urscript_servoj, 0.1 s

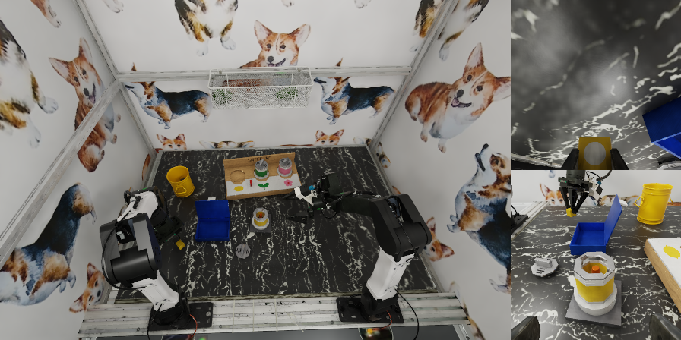R joints 16 106 55 1 -74 -51, 325 -65 115, -5 98 -21, 100 5 1, 80. L joints 16 97 63 -70 11 -26, 227 343 54, -18 -24 -95, 72 -70 4, 23. Camera -119 58 878, 64 -1 -77, -3 -100 -1
servoj([0.2814, 1.8550, 0.9593, 0.0089, -1.2931, -0.8883]) # right
rq_move(30) # right
servoj([0.2770, 1.6976, 1.0909, -1.2204, 0.1950, -0.4592]) # left
rq_move(190) # left

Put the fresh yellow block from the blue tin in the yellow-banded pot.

rq_move(31) # right
servoj([0.1325, 1.4789, 1.0396, -1.1325, 0.2782, -0.3665]) # left
rq_move(222) # left
